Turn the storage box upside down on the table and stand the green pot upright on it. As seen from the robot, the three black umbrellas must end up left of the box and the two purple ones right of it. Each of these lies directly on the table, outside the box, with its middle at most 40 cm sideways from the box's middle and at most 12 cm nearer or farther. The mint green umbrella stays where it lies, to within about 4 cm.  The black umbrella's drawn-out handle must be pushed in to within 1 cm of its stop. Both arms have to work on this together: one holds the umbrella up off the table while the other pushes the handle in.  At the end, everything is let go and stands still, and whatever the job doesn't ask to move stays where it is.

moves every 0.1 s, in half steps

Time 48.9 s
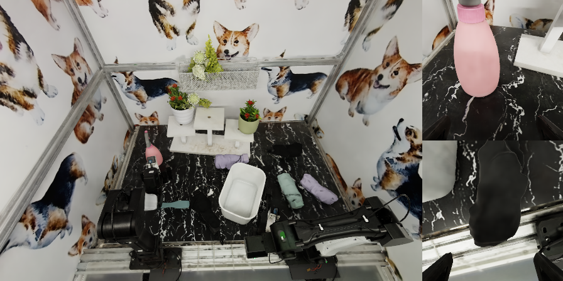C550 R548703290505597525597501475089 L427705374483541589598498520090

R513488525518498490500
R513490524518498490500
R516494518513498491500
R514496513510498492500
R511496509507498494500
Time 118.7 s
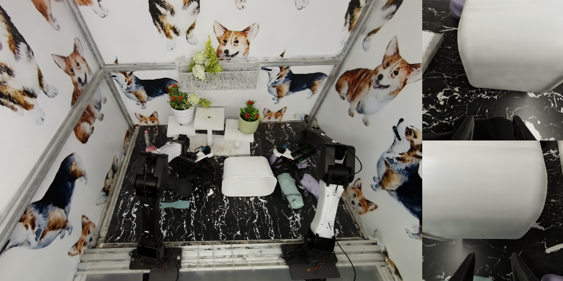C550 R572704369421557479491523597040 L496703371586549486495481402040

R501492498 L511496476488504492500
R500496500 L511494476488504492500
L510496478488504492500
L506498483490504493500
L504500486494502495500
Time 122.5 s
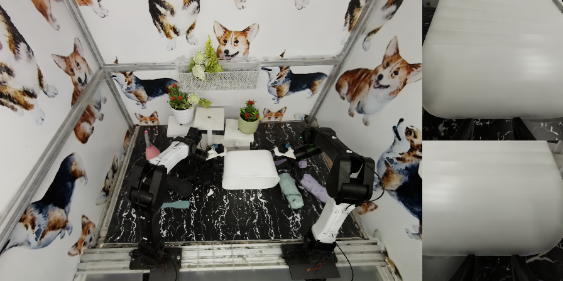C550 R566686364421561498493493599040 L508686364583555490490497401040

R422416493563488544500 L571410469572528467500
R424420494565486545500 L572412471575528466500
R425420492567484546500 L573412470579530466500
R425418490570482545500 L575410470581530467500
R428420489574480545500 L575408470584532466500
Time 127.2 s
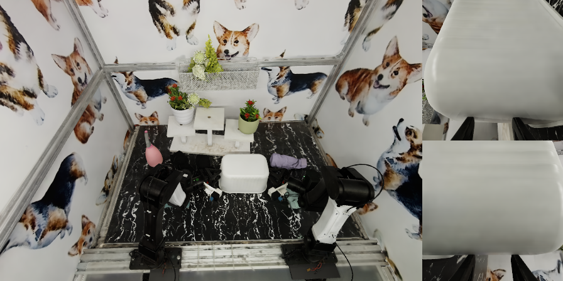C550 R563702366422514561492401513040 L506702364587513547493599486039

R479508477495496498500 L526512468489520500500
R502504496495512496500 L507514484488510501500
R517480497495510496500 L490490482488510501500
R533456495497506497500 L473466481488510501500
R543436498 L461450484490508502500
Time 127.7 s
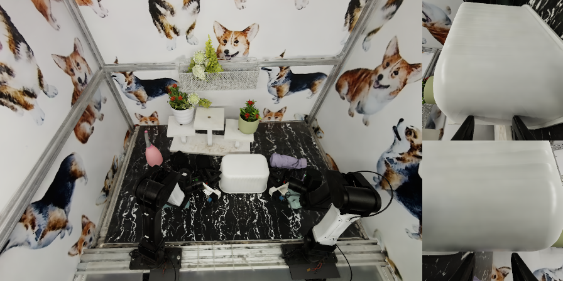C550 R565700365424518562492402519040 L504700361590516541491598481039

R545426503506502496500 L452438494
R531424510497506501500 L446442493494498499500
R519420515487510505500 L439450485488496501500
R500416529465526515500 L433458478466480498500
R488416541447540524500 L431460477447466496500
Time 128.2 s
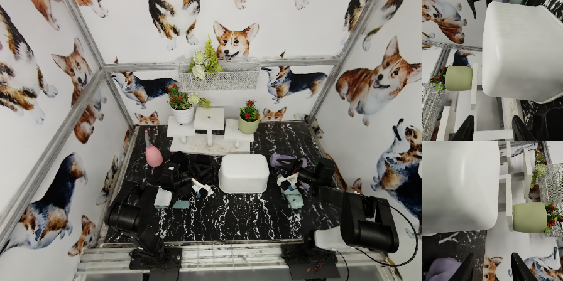C550 R570684369426520565496404526040 L493687359588516544494597477039

R475422555435556532500 L429474472430454490500
R469430563428568538500 L419488476417444489500
R474432572432580544540 L410506477409436487500
R479426576437588546540 L406516475405432486500
R485418577448594551533 L406512475406430484500
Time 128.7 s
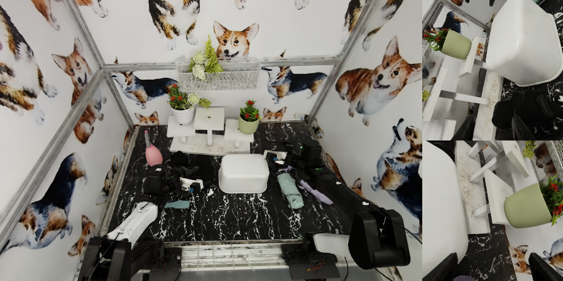C550 R558671379442537572528426561081 L480679352575531558513579440039

R488408580455598554511 L406502475411428484500
R489410583465600559506 L404492474416426482500
R489408583472600562500 L405492468421424481500
R489402578483600567500 L403492462422422482500
R489394576493602569500 L404490459425420481500
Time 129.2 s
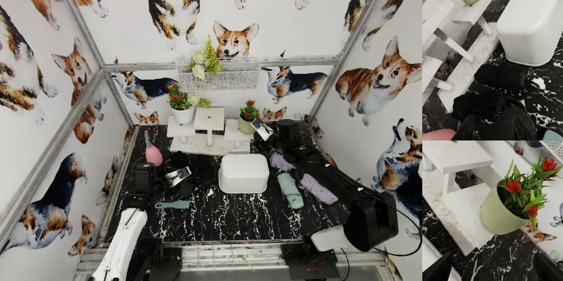C550 R548658393468546583574458552089 L464675348553554565550543424039

R490388575504600574500 L403486458429420483500
R488384574514598576500 L403484453431418482500
R496396562519588570500 L403482452435418484500
R501404551524578564500 L406480451437418484500
R513426530521556545500 L418488454447426487500
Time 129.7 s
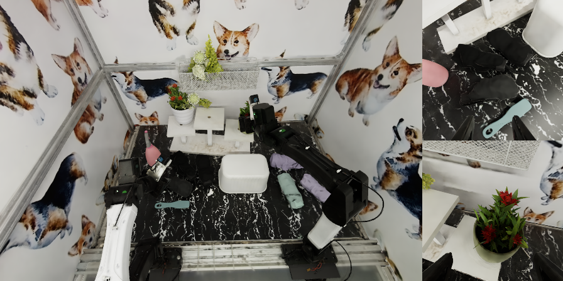C550 R541646405494542591599489512089 L447669341531573560584509447039

R519440515522540530500 L429490457454436490500
R521448507520526520500 L454496466471456496500
R515450507520518514500 L471494478482474501500
R508448506521514512500 L482492487494484504500
R507446508524512511500 L484488497499490506500
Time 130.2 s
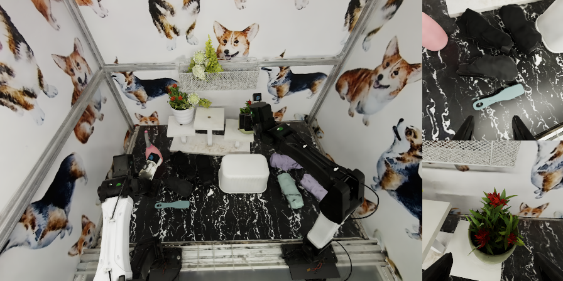C550 R543645405501542591600494502089 L442671336524583550593495464039

R506446507524512511500 L484484501504492506500
R506444507524512511500 L485482504506492507500
R506446507522512510500 L484482506506492507500
R505446509522512510500 L484482506506492507500
R503446508522510510500 L484482506506494507500
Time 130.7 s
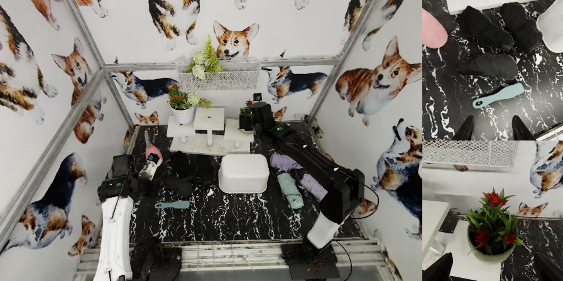C550 R543646405501542591600494501089 L441671336523584550593495465039

R503444508524510511500 L486482507506494507500
R503444508524510511500 L486482507506494507500
R503444508524510511500 L486480507507494508500
R503444508524510511500 L486480507507494508500
R503444508524510511500 L486480507507494508500
R501446507522510510500 L486480507507494508500
R501452507519506511500 L486480507507494508500
R500458504516504509500 L489482506506496505500
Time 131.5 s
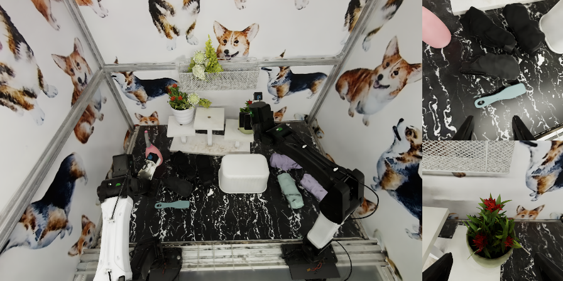C550 R544643406504539592600495498089 L441670336521583551594497466039

R500462504514502508500 L491488505505498504500
R500464504514502508500 L494494504
R500464504514502508500 L495498502
R500464504512502508500 L497498503
R500466504512502508500 L497498503
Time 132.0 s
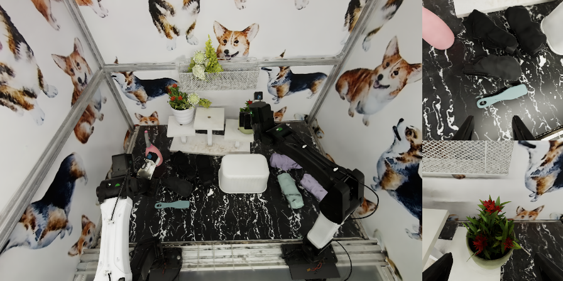C550 R544643406504538592600495497089 L440669336520583552594498467039

R500466504512502508500 L497498503
R500466504512500508500 L497498503
R498466504512500508500 L497498503
R499470522512500508500
R500474539512500508500
R499482561512500508500
R497494575510500507500
R500510572507498503500
R500514559507496503500
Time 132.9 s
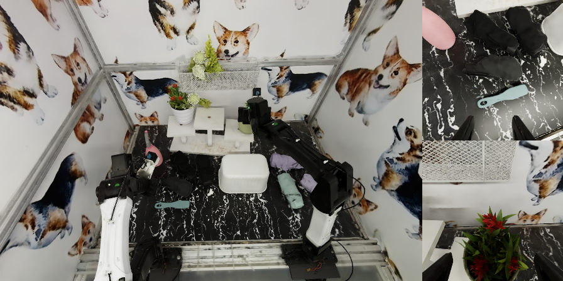C550 R544645415506537593600497495089 L440669336520583552594498467039

R496514542509496504500
R495510535511496505500
R497514531511496505500
R500530529507496503500
R501542527506496501500
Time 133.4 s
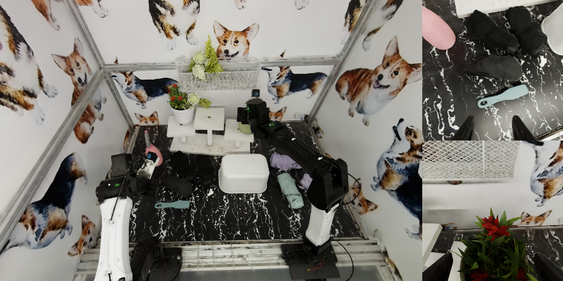C550 R543649419505536593600498496089 L440669336520583552594498467039

R499544526506496501500
R499530522506496501500
R498512519507498503500
R501498516507498503460
R502496514507498503460
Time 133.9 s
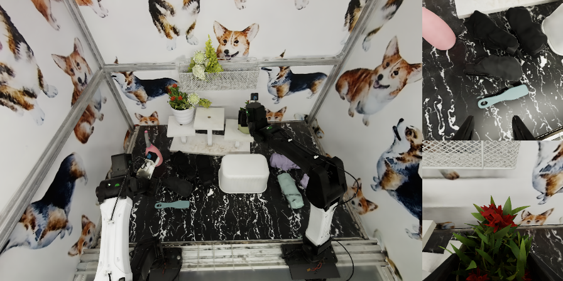C550 R544652421506533594600497494066 L440669336520583553594499467039

R500500513505496502460
R492520507497492503460
R489522506497492503460
R489524504497492503460
R489524506497492503460
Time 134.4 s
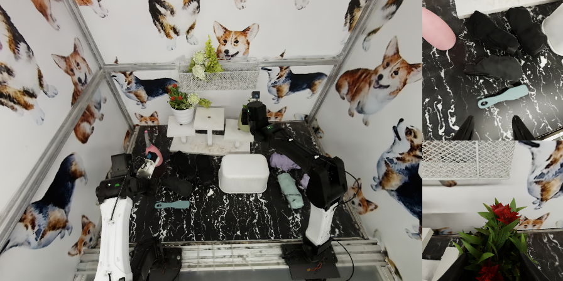C550 R545651422507531595600497493055 L440669336520583553594499467039

R489486500497492503490
R489448495496492505490
R487422481496492505490
R487404470499494506460
R486408439506482507460
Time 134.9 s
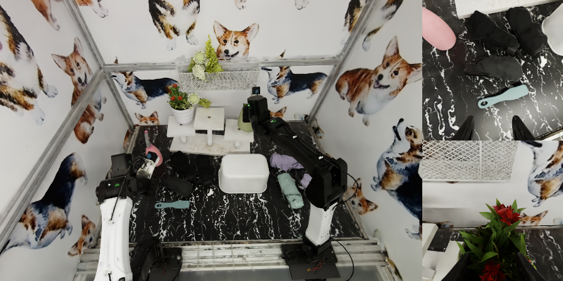C550 R544646419506539592600495496050 L440669336520583553594499467039

R478418409509466509460
R475438381511454509490
R473438367517448512490
R465438370521444516490
R457440377525442518490
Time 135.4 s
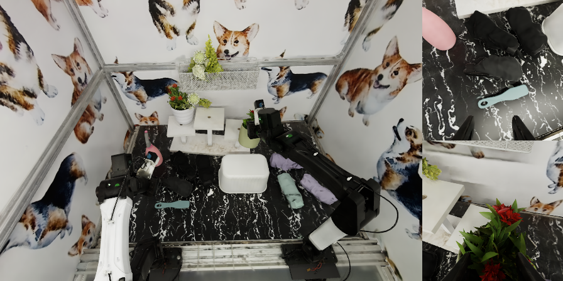C550 R542649394484547587598496521050 L440669336520583553594499467039

R453446382527440519490
R450452383527440519490
R453446400529448518490
R455436416531454519490
R464424453531468519490
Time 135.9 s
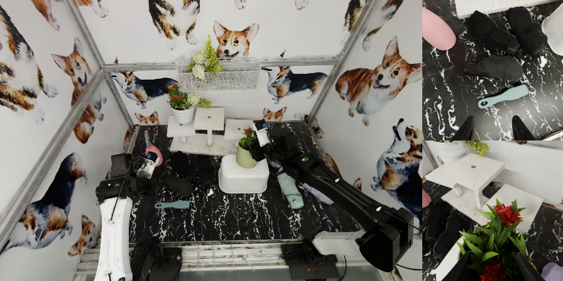C550 R537654372458547577588500548049 L440669336520583553594499467039

R473422481531478519490
R478424499529486518490
R483428503527490517490
R486430502526492516490
R488430503526494516490
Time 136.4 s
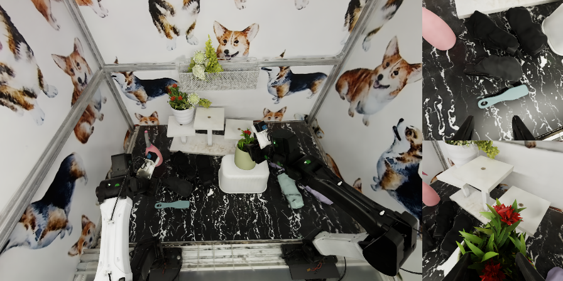C550 R536653371454546576586500552049 L440669336520583553594499467039

R489430504526494516490
R489430504526494516490
R488430503526494516490
R488430503526494516490
R489430504526494516490
R489430504526494516490
R489430504526494516490
R489430504526494516490
R488430503526494516490
R489434504526494514490
R491442505523496513490
R492454507519498511490
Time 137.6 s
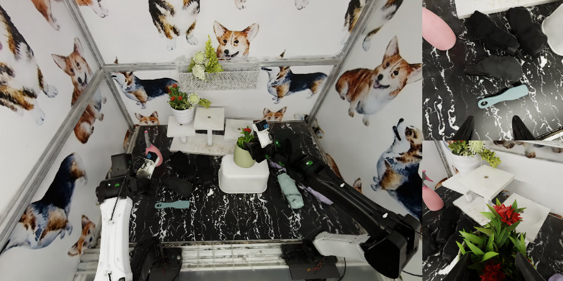C550 R535649370451541577585500553049 L440669336520583553594499467039

R492460507516498509490
R493462506516498509490
R495460506516498509490
R495460506516498509490
R493460506516498509490
R493462506516498509490
R495462506516498509490
R495466496524496504490
R498470486531494499490
R499474478540492494490
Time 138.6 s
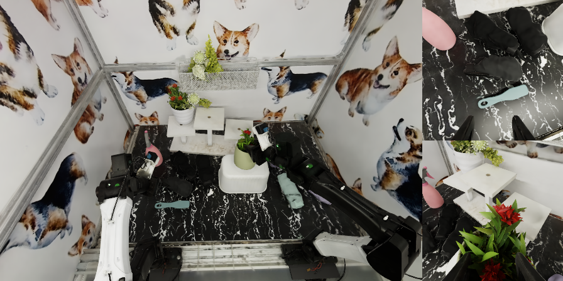C550 R535652368450540577583497556049 L440669336520583553594499467039

R498468475545490492490
R499464478550492492490
R499462482552492491490
R499462488546494495490
R500464496540498499490
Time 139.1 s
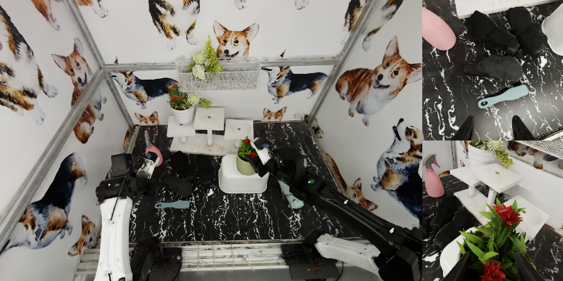C550 R535656361447533578577479560049 L440669336520583553594499467039

R498468504533500504490
R498472505527502508490
R499468508522502510490
R499474508518502508490
R499480508516502507490
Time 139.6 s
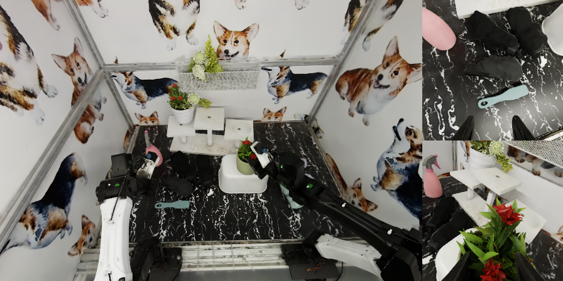C550 R535657361447528580576474560049 L440669336520583553594499467039

R499486508515502507490
R499490506513502506490
R499494506511502505490
R499500506511502505490
R500500504509502504490
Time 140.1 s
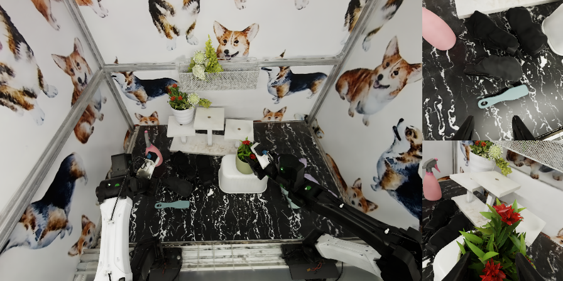C550 R535658361446524581576474559049 L440669336520583553594499467039

R500500504507502503490
R502498505505504502490
R502498505
R502498505
R502498505
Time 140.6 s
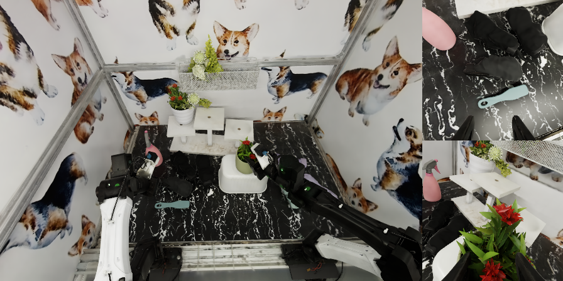C550 R535658361446522581577473558049 L440669336520583553594499467039

R502498505
R500498504
R500498504
R500496504
R500498504
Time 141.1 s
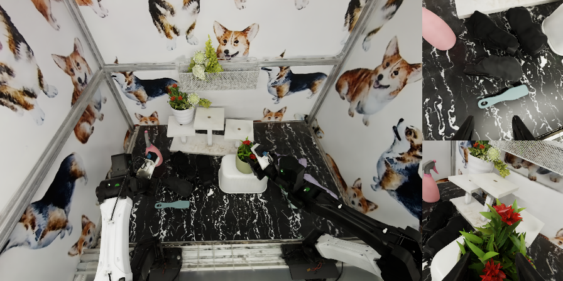C550 R535658362447521582577473557049 L440669336520583553594499467039

R500498504
R500498504
R498498504
R498498504
R500498504
R500498504
R500498504
R498498504
R500498504
R500498504
R499496502
hold
R499498502
R499498502
R499496502
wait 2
R499502502
R499506502
R499506502
R499504502
R499504502498498499540
